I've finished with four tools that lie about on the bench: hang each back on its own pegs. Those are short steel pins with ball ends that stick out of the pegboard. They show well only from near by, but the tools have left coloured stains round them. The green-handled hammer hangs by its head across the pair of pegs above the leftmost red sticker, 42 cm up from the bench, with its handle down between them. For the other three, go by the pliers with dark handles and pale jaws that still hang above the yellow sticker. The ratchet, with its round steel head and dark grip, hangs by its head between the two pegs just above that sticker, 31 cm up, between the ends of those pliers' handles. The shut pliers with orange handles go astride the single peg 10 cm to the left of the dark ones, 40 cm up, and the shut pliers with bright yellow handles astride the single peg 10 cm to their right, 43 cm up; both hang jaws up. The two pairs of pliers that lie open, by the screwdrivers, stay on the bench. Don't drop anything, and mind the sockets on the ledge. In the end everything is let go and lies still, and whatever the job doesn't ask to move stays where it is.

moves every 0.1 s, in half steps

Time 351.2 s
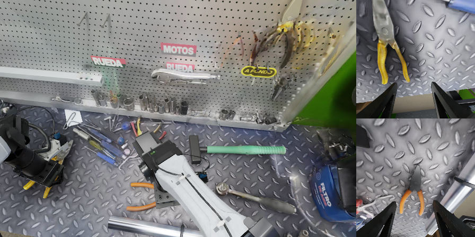C557 R490666289502600499515498401072 L398666299499600498594500467067

hold
R501526498 L492504529
R501554494500496500500 L484508555500502500500
R508576484495496497500 L478506581
R517588469488496493500 L478498589504504501500
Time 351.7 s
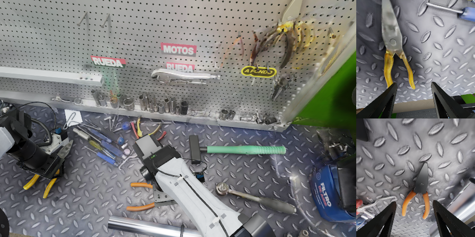C557 R488672292499600503516503401072 L394669306500600497594499467067

R518576473490496492500 L480494591504504501500
R517560475490498494500 L484496590504504501500
R517538477492498494500 L495496565
R517524477492498494500 L499504549
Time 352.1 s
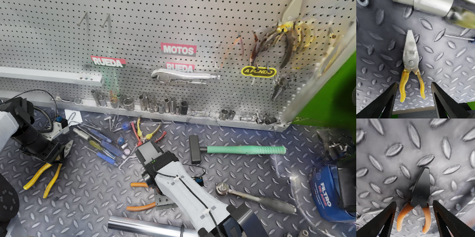C557 R488679291500600501516501401072 L390671318500600497594499466067

R516518480495496495500 L500512543
R514516482495496495500 L503508538
R516516480495498495500 L508516525
R516514480495498495500 L509516519
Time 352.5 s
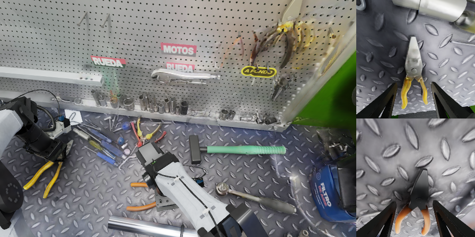C557 R489680290501600500516500401072 L390675321500600497594499466067

R513510485495498495500 L508518517
R507502494 L513522509
L515520503
L515518503
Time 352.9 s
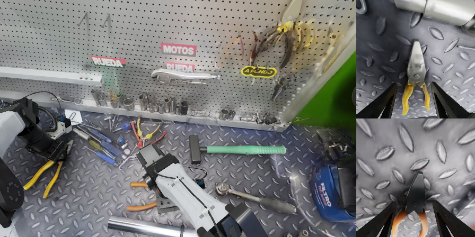C557 R489681289501600499516499401072 L389678322499600498594500466067

L514518505
L514520505
L515522503
L515520503
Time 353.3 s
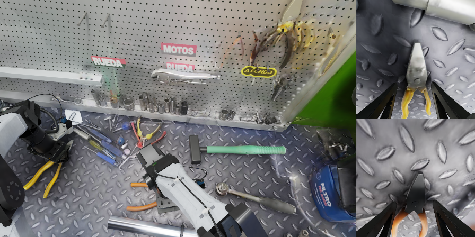C557 R489681289501600499517499401072 L389680322499600498594500466067

L513512503
L514506505
L514504505
L514504505
L514504505
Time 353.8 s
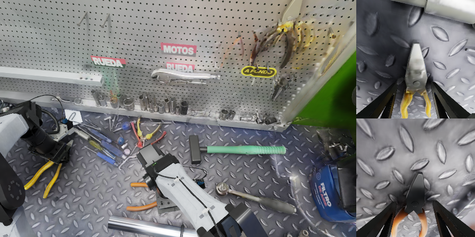C557 R489681288501600499517498401072 L390681322499600498594500466067

L511504504
L507502503
L506502501
L506502501
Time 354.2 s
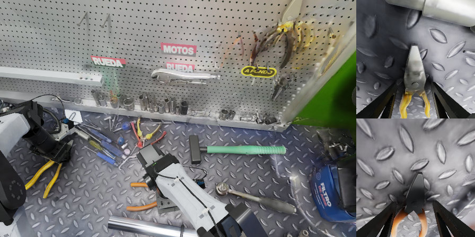C557 R490681288502600499517498401072 L390681322499600498594500466067

L506502501
L504502501
L504502501
L504502501
L504502501
L504502501
L504502501
L504502501
hold
R498500500500500500460 L504502501500502498460
R498500500500500502460 L502502501500502498460
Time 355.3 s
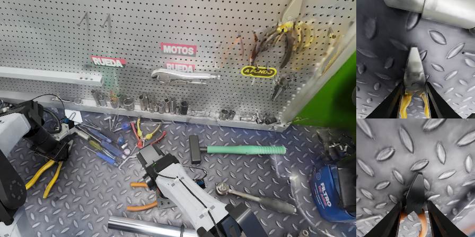C557 R490681289502600499517498401042 L390681322499600498594501466041

R498500500500500502460 L502502500500502498460
R498500499500500502467 L501502498500502498463
R498500499500500502471 L501502498500502498463
R498500499500500502471 L501502498500502498463
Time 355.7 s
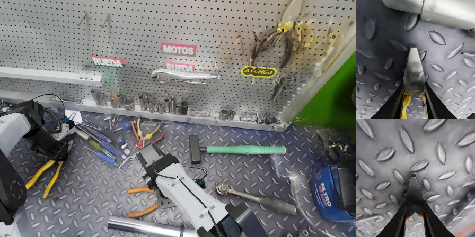C557 R490681289502600499517499401031 L391681323499600498594500466037

R500500498500500500471
R500476498 L501476498
R500450498 L503452497500500498490
R501422514510490500490 L519426495502484500490
R498398542527480500490 L525404500506468507490
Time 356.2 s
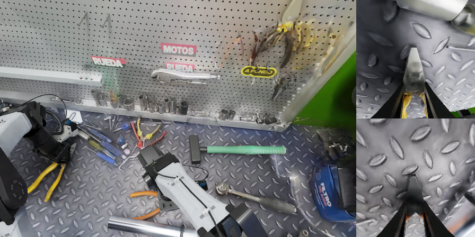C557 R492680286507600494518493402031 L396680319505599491594492467037

R495382573538478497490 L526396506511456514490
R497370589543480492490 L527390508518452516490
R499374591543482490490 L522390507521454518490
R507382589542484486490 L527400494516452515490
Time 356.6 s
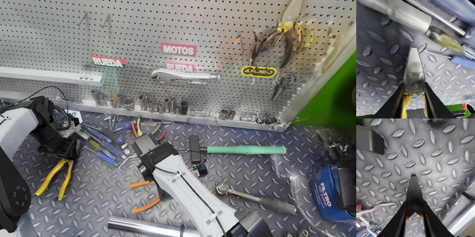C557 R493668295514599507528503404031 L404673318505600492599494485037

R515386589541484482490 L533414484511452514490
R517390588540486480490 L537422481511452514490
R523394587540486478490 L540422480513452513490
R526400582537486475490 L545422481513450513490
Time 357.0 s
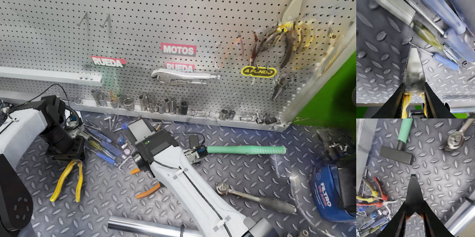C557 R495655305521595524536515408031 L414669315504600491600496504037

R528408576535486475490 L541424482513452513490
R528408576535482473490 L547428481513450513490
R532402573535480473490 L552432475513448513490
R533404568533482476490 L546436479513452511490
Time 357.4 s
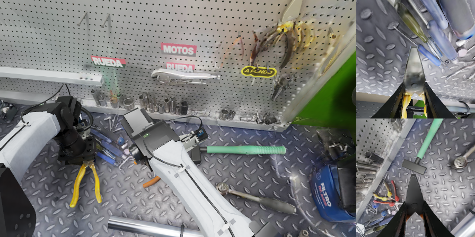C557 R497645313528588538547521415031 L426665311503600491597499523037

R538400563533482476490 L548440478515450511490
R537392561535480475490 L550444478515448511490
R534386556536482479490 L546446479515450511490
R534372549538480479490 L549448482517450510490
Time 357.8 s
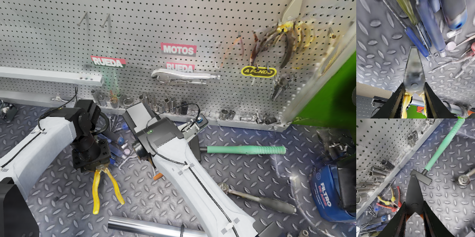C557 R500641319533581548559522422031 L438663306502600490591502541037

R537354545542478480490 L553452481517446510490
R539352536541480482490 L548454485516450508490
R549352523540480476490 L552458484516448508490
R552362521537480473490 L552460484516446508490
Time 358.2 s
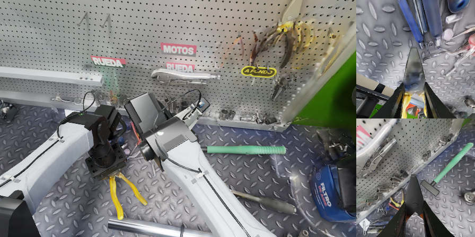C557 R501627326530570565570529435031 L449663300501599489582506557037

R549378515531484474490 L548462487518450508490
R549374515528484473490 L547464491520448506490
R549366517532482472490 L547466491520446506490
R549366515531484474490 L543466492520450506490
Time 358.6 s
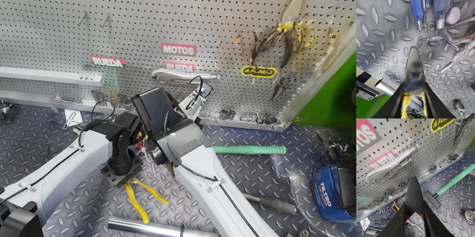C557 R504617330529559576581528448031 L461664295499599489569508572037

R552360510531484474490 L544470494519450504490
R550356513531484474490 L542474496519448504490
R548358513531484476490 L542476496517450504490
R546360512529482477490 L542482496517450502490
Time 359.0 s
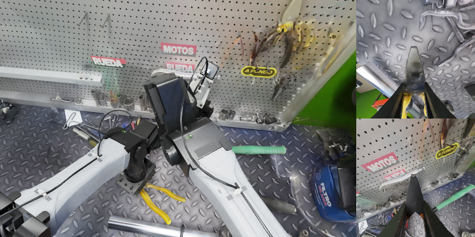C557 R509604335527546585588523459031 L470666292499600491554508584037

R540356513530478479490 L541490499517448502490
R535360510530476480490 L535494500515450503490
R531350511534474480490 L533512498511456504490
R529340510537472481490 L533530500511464504490
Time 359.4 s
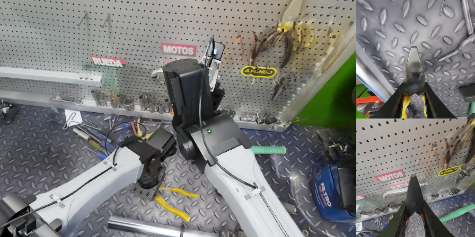C557 R512594341521536591595516472031 L479669289500600494537506593037

R528348504533476484490 L525532500509472504490
R528344504537476483490 L509530504509478504490
R519356495535482490490 L497508513511484504490
R521356493537484489490 L492508516511488502490
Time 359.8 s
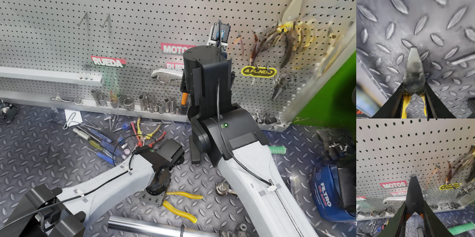C557 R515587345514528595598508483031 L482677287499600493530507595037

R523356493537484489490 L492510518513492501490
R522362489535486494490 L492506518511494502490
R528372489533492492490 L490500517509494504490
R528380487533494492490 L492492520511496502490
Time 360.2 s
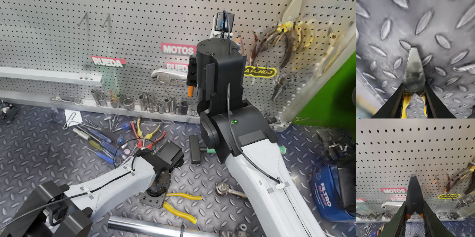C557 R517581348510520597599503489030 L482681287499600493529507596037

R530382487534496494490 L492492520513496501490
R532390486530498495490 L490492519511496502490
R529400485528498495490 L490492517511496504490
R527402485528498495490 L488494517509496504490
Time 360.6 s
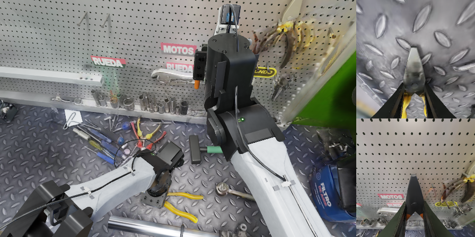C557 R520577349510514599599500490030 L483681287501600493529506596037

R525406486526498496490 L488496517509496504490
R525414486523498494490 L488498517510496506490
R521416485522498497490 L487498515510496506490
R517420484520498499490 L487498515509496504490
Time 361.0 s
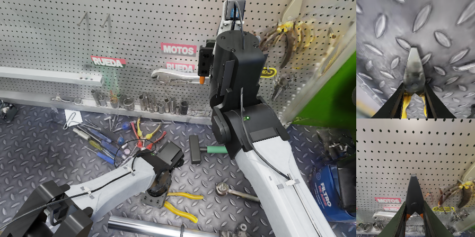C557 R522574350510510599599496490030 L483681287501600493529506596037

R512424481518498500490 L488498517509496504490
R510424481519498502490 L487498515510496506490
R512424481519500504490 L487498515510496506490
R512426481519500504490 L487498515510496506490
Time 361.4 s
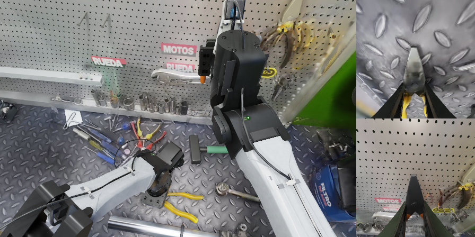C557 R522573351510509599599496490030 L483681287501600493529506596037

R512430481517500504490 L487498515510496506490
R510438481515500503490 L487498515510496506490
R506450482511500502490 L487498515510496506490
R503464485509500502490 L487498515510496506490
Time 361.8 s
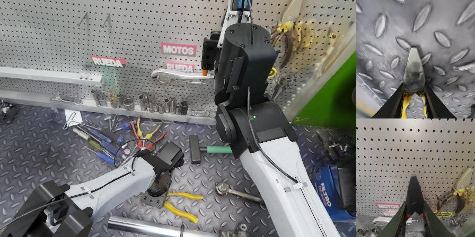C557 R524567349510503599599497490030 L483681287501600493529506596037

R502480489 L487498515510496506490
R499496496 L487498515510496506490
R499508502 L487498515510496506490
R499512504 L487498515510496506490
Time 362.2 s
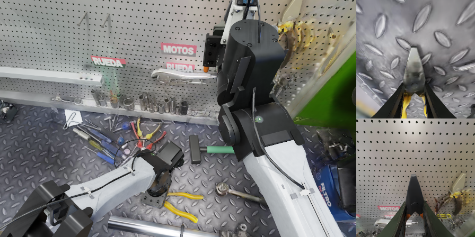C557 R524564348510500599599498490030 L483681287501600493529506596037

R497512505 L487498515510496506490
R497512505 L487498515510496506490
R499512504 L487498515510496506490
R499512504 L488498517510496506490
R499510502 L487498515510496506490
R499512504 L487498515510496506490
R499510504 L487498515510496506490
R499510504 L487498515510496506490
R499510504 L487498515510496506490
R499510502 L488498517510496506490
R499510502 L487498515510496506490
R499510504 L487498515510496506490
R499510504 L492498508510496506490
R499510502 L498498500510496506490
R499510502 L498498500509496504529
R501508504 L497498503509496504529
L491498504507496504524
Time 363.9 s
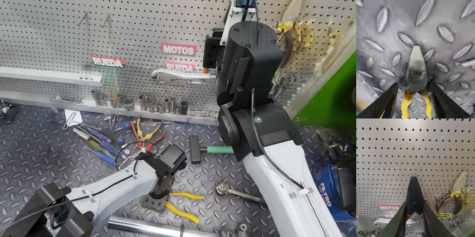C557 R524565348510501599599498490030 L484681286501600495529505596064

L488498511507496504500
L488498511507496504500
L489498513507496504500
R523502517 L489472513507496504500
R545506533 L488446511507496504500
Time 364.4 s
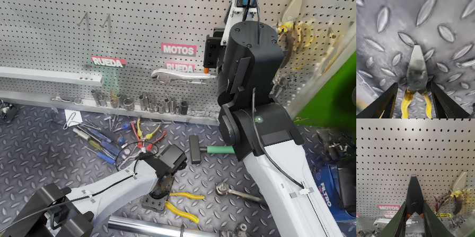C557 R525565349510501599599498490030 L483681285499600493528507596065

R554506545 L484418518511500504500
R550502548 L487392534516502498500
R532492538504494501490 L489384540521504495500
R514484532506492501490 L466402549523506493500
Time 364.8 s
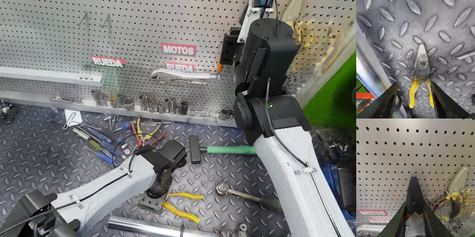C557 R535570356512504599599497488030 L482671284497599490530511595065

R505480530508494500490 L434426553521504493500
R502482534508494500490 L409440550518504496500
R500484525506496501490 L428450536516506498500
R501490522 L428456525515510501500
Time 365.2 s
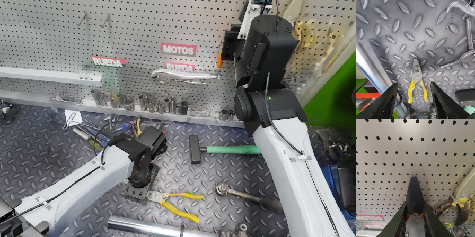C557 R535571361511504599599497489030 L472666289501600492531507595065

R503490522506498501490 L418460526515510503500
R504490524506498501490 L400458530515508503500
R504490518 L420458525515506503500
R504492516 L421458523514510505500
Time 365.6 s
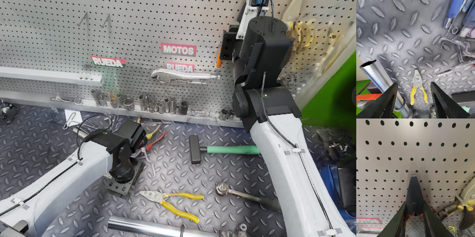C557 R535574364510504599599497490030 L462664292502600492533507594065

R504492516506498501490 L413456523514510505500
R504494518506498501490 L400454528514510505500
R506496515 L422456525515510505500
R503502512 L422454527518512506500
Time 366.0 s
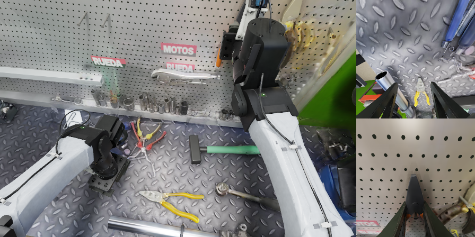C557 R536575365510503599599498490030 L451663294503600490536508593065

R502502508 L414450529518510506500
R501506506 L403446531518508506500
R501514504 L421446531518508508500
R501524504 L431448531518510508500
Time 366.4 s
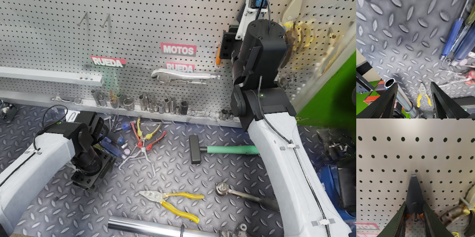C557 R535575366510500599599498490030 L440661296504599491539507592065

R503520503 L435450528518510508500
R502514501 L434452526516506508500
R502508500 L440456523514506509500
R502508500 L447460521515506511500
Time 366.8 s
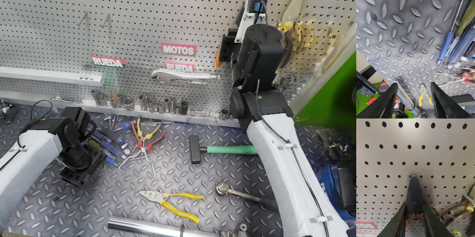C557 R536577367510500599599498490030 L434659298505600492542505591065

R500508498 L453464519515504511500
R500506498 L455466517513502509500
R500508498 L455464517513500511500
R500508498 L455464517511500512500
